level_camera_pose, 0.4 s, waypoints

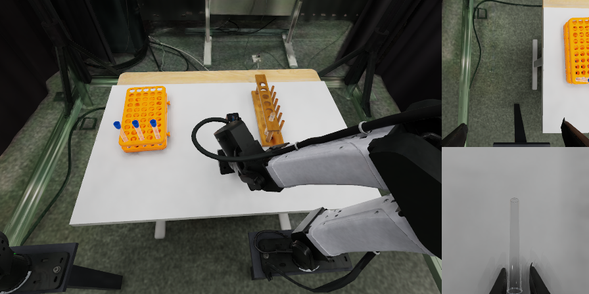R 46 533 340, -14 73 67, 98 -1 22, 20. L -474 255 308, -1 90 44, 100 -3 8, 92. Camera 551, 3 83 56, 100 -3 0
R512633335486573567598499522020 L381564327499590544600497508092

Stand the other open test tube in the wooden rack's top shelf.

R511634335484574566597500523000
